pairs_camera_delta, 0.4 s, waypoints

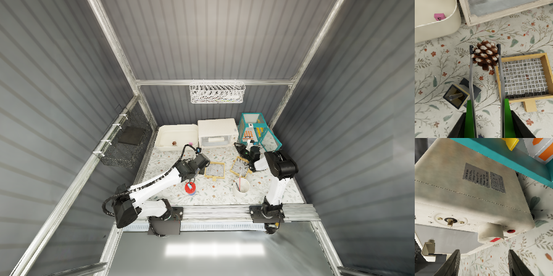R 232 60 963, -48 -52 70, 44 55 71, 53. L -56 173 774, 10 3 99, 98 14 -10, 41. Camera 882, -1 -63 -77

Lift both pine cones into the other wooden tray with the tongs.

R: position x=+0 y=+0 z=+0 rotation rx=-0.1 ry=+0.0 rz=-0.1 grip=+1 | L: position x=+33 y=+21 z=-5 rotation rx=+5.8 ry=-1.2 rz=-4.4 grip=-5
